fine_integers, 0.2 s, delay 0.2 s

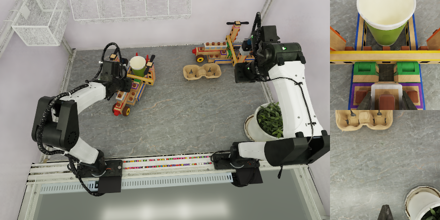R 265 -303 272, 41 0 -91, 0 -100 0, 0. L 399 179 111, 63 -24 -73, -34 -94 1, 31. Camera -163 7 844, 47 -1 -88, -6 -100 -2
26492,-30298,27170,-30692,2,-6546,0,39889,17866,11113,27640,-4869,10783,3138

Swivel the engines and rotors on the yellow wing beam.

27631,-29574,26999,-30371,-206,-6749,0,39796,17889,10709,27697,-4876,10650,0
